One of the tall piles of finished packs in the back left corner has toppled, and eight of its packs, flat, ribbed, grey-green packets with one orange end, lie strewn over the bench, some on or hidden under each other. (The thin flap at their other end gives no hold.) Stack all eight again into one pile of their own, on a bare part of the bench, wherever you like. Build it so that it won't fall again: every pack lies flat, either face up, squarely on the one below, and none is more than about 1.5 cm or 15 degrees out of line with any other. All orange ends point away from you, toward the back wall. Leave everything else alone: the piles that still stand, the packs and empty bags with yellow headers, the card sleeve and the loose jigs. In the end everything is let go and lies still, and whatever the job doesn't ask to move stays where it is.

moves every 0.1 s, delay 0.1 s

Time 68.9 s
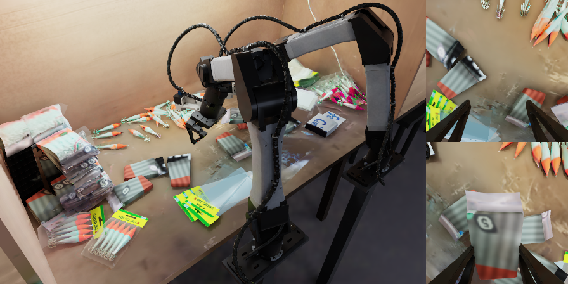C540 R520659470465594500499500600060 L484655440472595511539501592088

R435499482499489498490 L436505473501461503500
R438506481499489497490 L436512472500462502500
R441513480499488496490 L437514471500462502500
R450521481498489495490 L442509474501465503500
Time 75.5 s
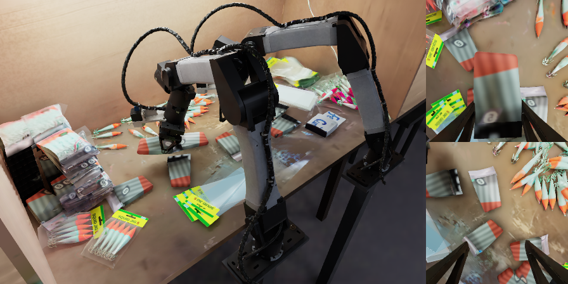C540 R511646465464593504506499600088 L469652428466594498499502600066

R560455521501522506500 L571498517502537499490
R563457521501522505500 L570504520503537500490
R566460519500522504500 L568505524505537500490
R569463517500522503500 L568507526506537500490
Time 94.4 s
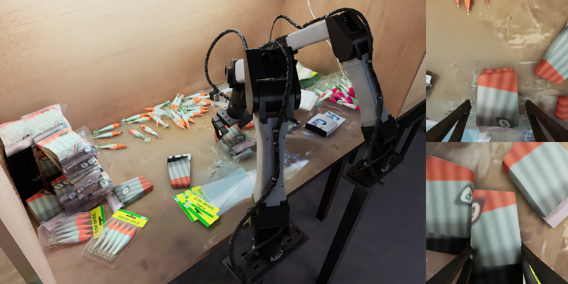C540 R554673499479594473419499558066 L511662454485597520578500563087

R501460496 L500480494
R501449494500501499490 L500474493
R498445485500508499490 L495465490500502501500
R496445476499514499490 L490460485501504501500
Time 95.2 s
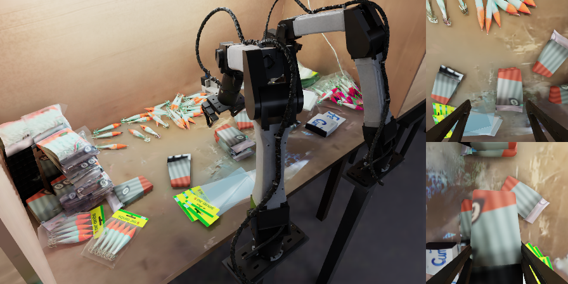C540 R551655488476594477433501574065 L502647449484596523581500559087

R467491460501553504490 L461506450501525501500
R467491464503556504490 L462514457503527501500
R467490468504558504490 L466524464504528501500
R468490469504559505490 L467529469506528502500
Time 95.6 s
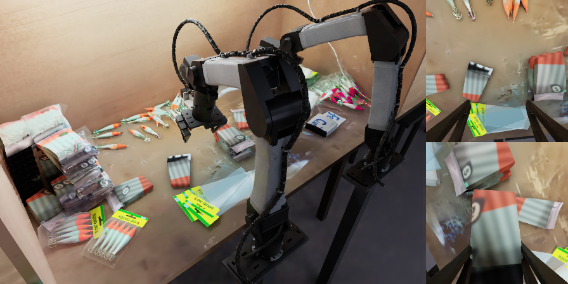C540 R543655469471595487470504595065 L486650431488597523589501545087

R469490470504560505490 L471529476507527502500
R470490470504561505490 L475527481508525503500
R471490471505561506490 L483519491508521502500
R473490471505562506490 L491517496506517501500
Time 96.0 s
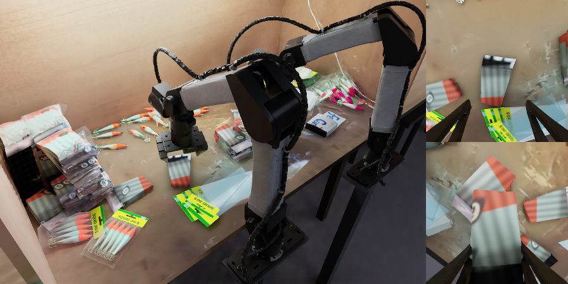C540 R535655453472596503518502598065 L475659419492596527596500528087

R474490476505558506490 L500511502505512500500
R475490480505555506490 L505506503504508499500
R484492490505544505490 L507504503503505499500
R492493496505535504490 L507504502502503498500
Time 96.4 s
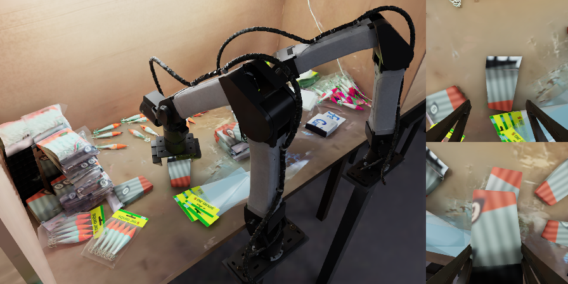C540 R526655440477596517560501580065 L472661419493595531598502518087

R498493505505524504490 L507504501502503497500
R499493508506516503490 L508504500502502497500
R498493510506510503490 L507504500501502497500
R496493508506506504490 L505503499
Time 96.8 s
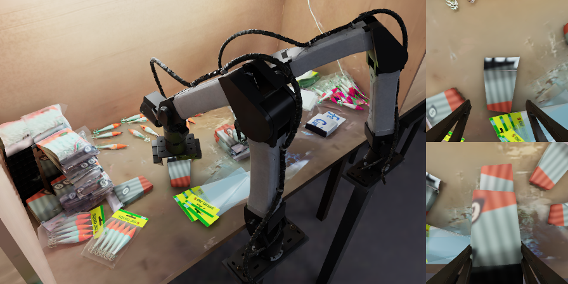C540 R526655439481596522576500565065 L473662419494595532599500516087

R495493507505504504490
R495493507505503504490
R495494505504502504490
R495494504503501503490
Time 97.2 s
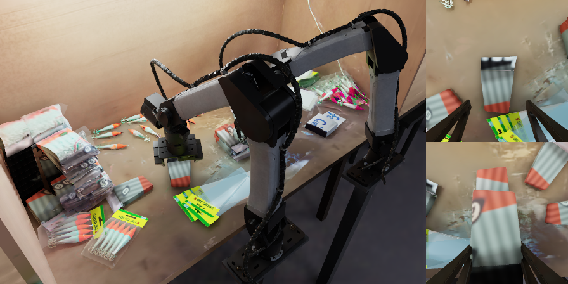C540 R526654440481595525578499562065 L474662419496594533599499515087

R496495502502500503490
R497496501
R498496500
R499497499
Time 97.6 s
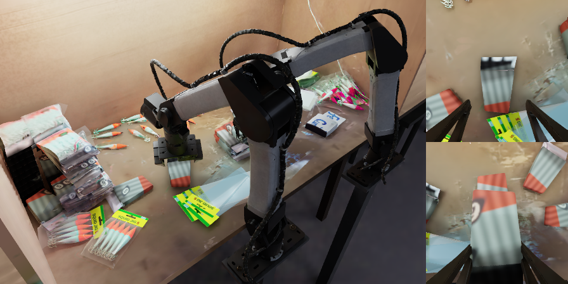C540 R525654441480594527579499562065 L474662419496594533599499515087

R500497499
R500497499
R501497499
R501498499
R501498499
hold
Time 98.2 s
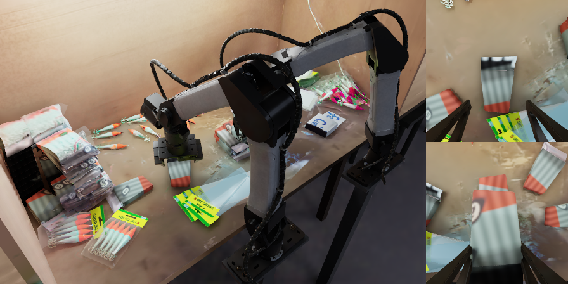C540 R525653441479594527579499562065 L474662419496594533599499515087

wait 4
R501502500
hold
hold
R500503504500501499490 L500505499
R500505508 L501510498
R493509515 L500518498
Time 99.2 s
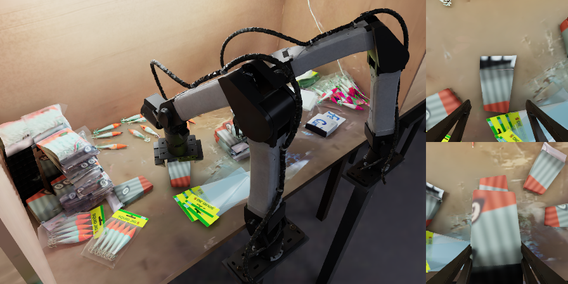C540 R525653441479594527578500562065 L475664418497595532599498516087

R486513520500502499490 L497522501
R483517521 L495522504502500502500
R481519519 L494520506502500503500
R486518511 L491514509503500504500
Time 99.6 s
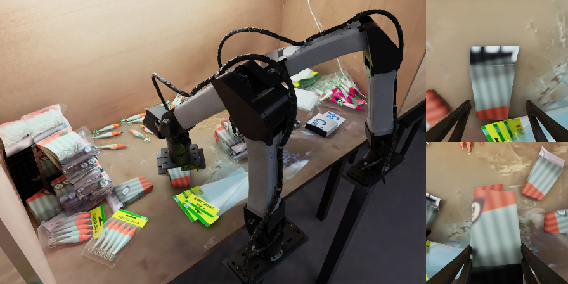C540 R522655446479594528580499560065 L476671417499595530599496516087

R489516507 L489510510503500504500
R490514504 L490505510503500504500
R490514503 L493501507502500503500
R492514503 L495499506
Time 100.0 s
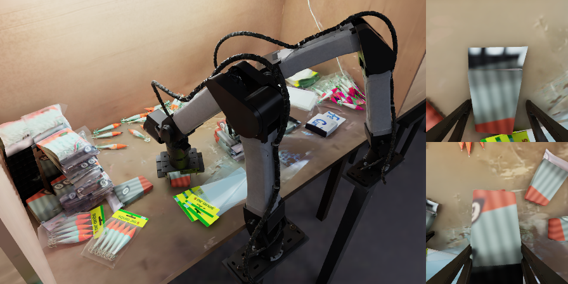C540 R520657447479593529580499560065 L475674418497595531599498516087

R494511503 L496500504
R494508503 L496500504
R495507503 L496500504
R495507503 L497500504
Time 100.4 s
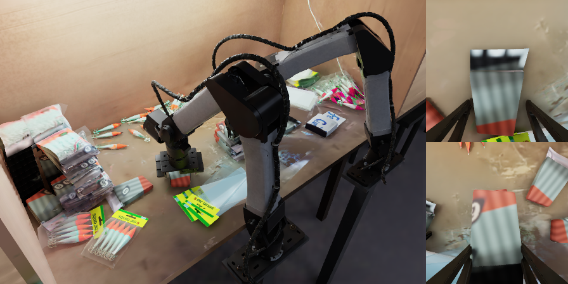C540 R519658447479593529579499561065 L474674419496595532599498516087

R495507503 L498499503
R496507502 L498499502
R498505501 L498499501
R500502499 L499499501
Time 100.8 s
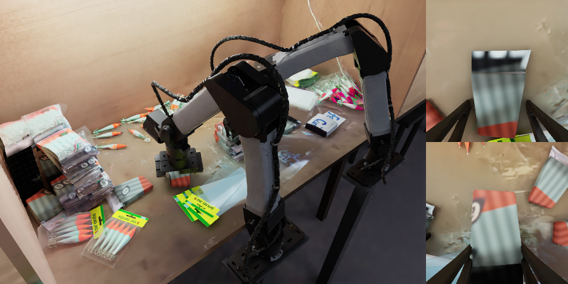C540 R518660448480594528580499560065 L474674419496595532599499516087

hold
hold
hold
R500499500500500500529 L500499502500500500464
R500499500500500500529 L501499503500501500464
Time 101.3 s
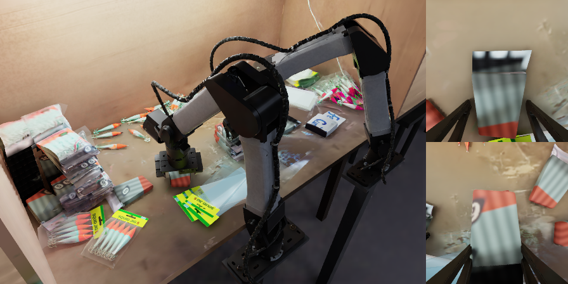C540 R518660448480594528580499561070 L473674419495595532599499516079

R500499500500500500519 L501499503501501500480
L501498502501501500492
R501491500 L501496502501500500492
R501482500 L501493502501500500492
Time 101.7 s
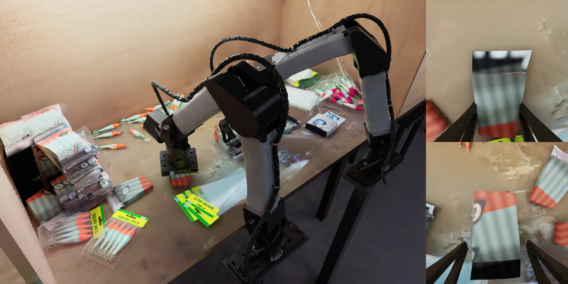C540 R518660448480594528580499561093 L473674419495595532599499516060

R501481500 L501484502
R504483500 L501476501
R507481499 L500469502501505500490
R507475500 L500465503501509500490
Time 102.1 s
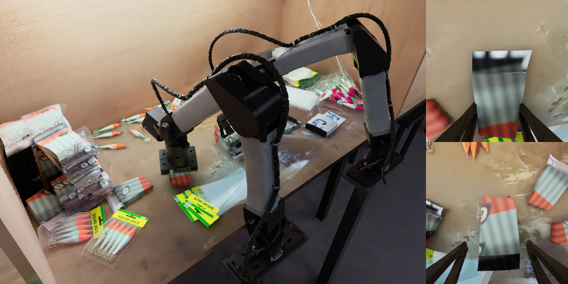C540 R517655448479594528580500561093 L473671419496595532599499516060

R507469503499494499500 L501472504501519500490
R508468507499488499500 L503480504501527500490
R512474515499474497500 L504491504500536498490
R512477520498462497500 L504501504499543497490
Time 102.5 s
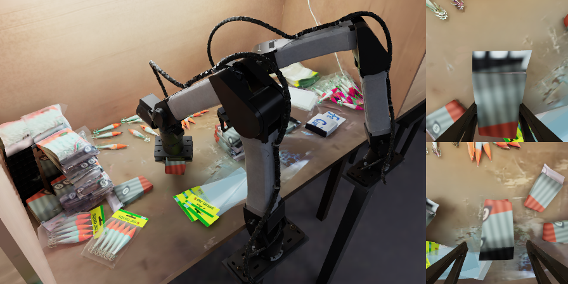C540 R517649451478594525574499567093 L470664423499594533600503495060

R512485524498449497500 L504506505498547496490
R511492524498440497500 L506505504499549496490
R510501522499434496500 L508502503500546496490
R509507520499431497500 L509501501501542496490
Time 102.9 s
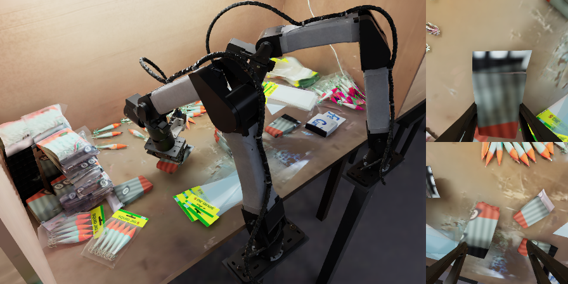C540 R520647462474596513543499590093 L467666426511595528591502458060

R507514519499429496500 L511500497501532495490
R507522518499428495500 L512500496500524495490
R510527517500428494500 L513498495500515494490
R513526516500428494500 L512498496501509494490
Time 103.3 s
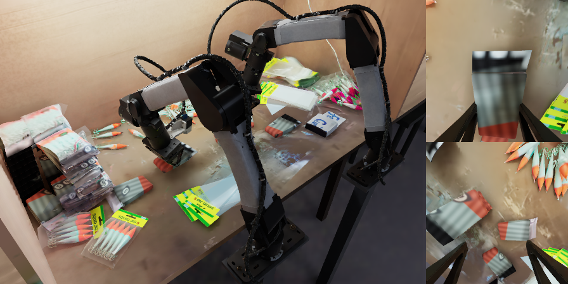C540 R522650474475597498481497598093 L467667427518596523574502432060

R514524517500429494500 L511498496501505494490
R516523518500430494500 L511498497501503494490
R518522514499435494500 L510498497500502494490
R520521511499440493500 L510498497500501494490
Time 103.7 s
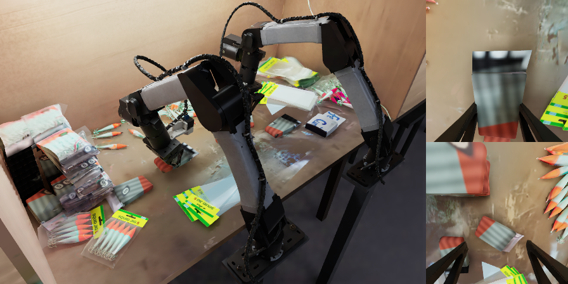C540 R522658485484598490425495566093 L468667427520596522570502428060

R518516504498453494500 L508498497500500495490
R517512500498465494500 L505499498500500497490
R516508495497478494500 L503499499
R514505493496488494500
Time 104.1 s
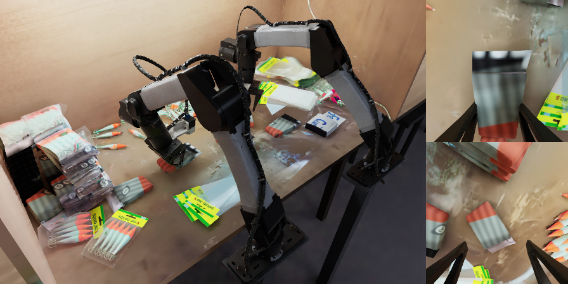C540 R524662489490599487404495528093 L470667427524595522569499428060

R513505492496494494500
R512505492496497494500
R512506493496498494500
R512506493496499494500
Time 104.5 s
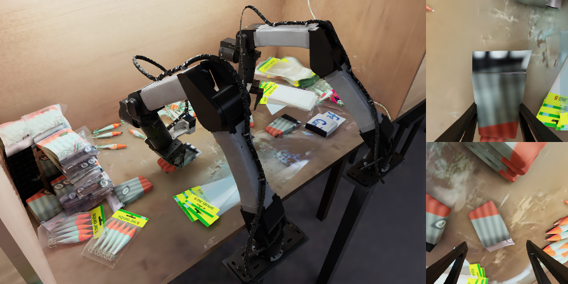C540 R525661489492599486402495521093 L470666426525594522569499428060

R510505494497500495500
R507503496498500497500
R504502497
R503502498
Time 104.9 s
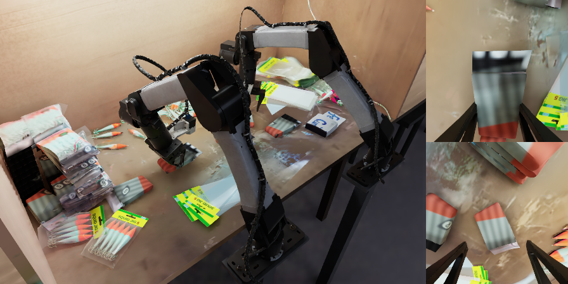C540 R527662488496599484402499520093 L470666426525594522569499428060

R502502499
R501501499
hold
hold
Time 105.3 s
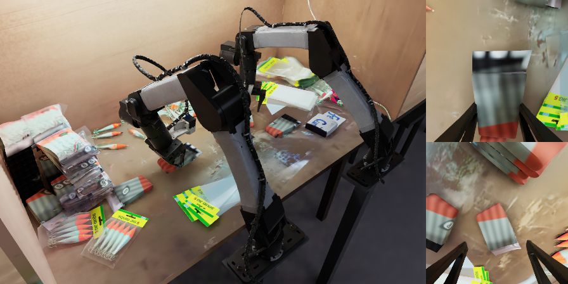C540 R527663488497599483402500520093 L470666426525594522569499428060

R502505498 L498504497
R503510497 L498508494
R501516499 L497514493
R495515504502500504500 L497519493500501500490
R491513507504500506500 L498519496
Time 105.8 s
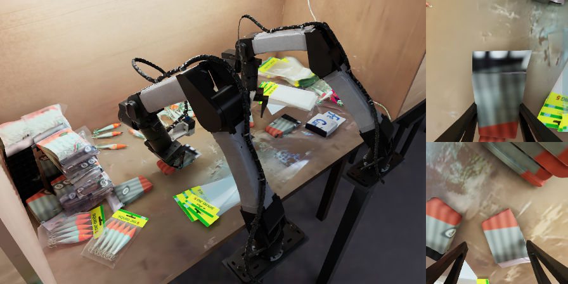C540 R531670485502598480402506520093 L469668425524594522570499428059

R490512507504500506500 L499518498
R489509507503500505500 L499516499
R487505509503500505500 L498513501
R488502508503500504500 L498510500
